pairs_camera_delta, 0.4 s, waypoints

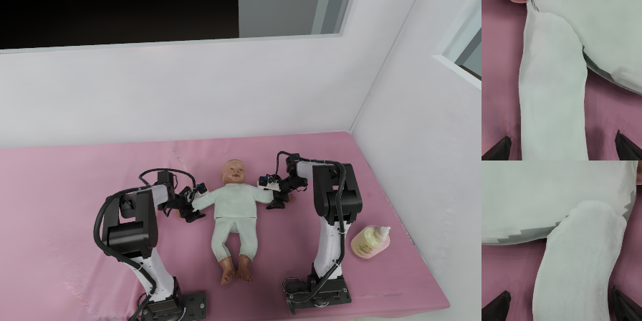R 117 162 910, -62 52 58, 0 -75 67, 90. L -179 192 891, 54 30 78, 45 69 -57, 91. Camera 828, -2 -64 -76

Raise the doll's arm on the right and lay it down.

R: position x=-1 y=-37 z=-60 rotation rx=+0.8 ry=+0.1 rz=-0.7 grip=+1 | L: position x=+1 y=+0 z=+0 rotation rx=-0.3 ry=+0.3 rz=-0.2 grip=+1
